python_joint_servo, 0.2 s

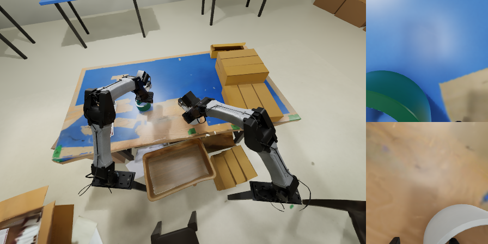R joints 49 138 115 -39 2 4, 381 34 53, 33 33 -89, 70 -71 -1, 41. L joints -10 133 108 -50 -2 -6, 504 312 46, 27 -2 -96, -8 -100 0, 41. Camera -71 -3 735, 52 8 -85, 8 -100 -5
right.servo_j([0.862, 2.411, 2.006, -0.684, 0.041, 0.071])
right.gripper.move(0.041)
left.servo_j([-0.183, 2.313, 1.885, -0.871, -0.029, -0.098])
left.gripper.move(0.041)

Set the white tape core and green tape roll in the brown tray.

right.servo_j([0.860, 2.414, 2.003, -0.695, 0.038, 0.072])
right.gripper.move(0.040)
left.servo_j([-0.179, 2.317, 1.872, -0.867, -0.024, -0.095])
left.gripper.move(0.040)
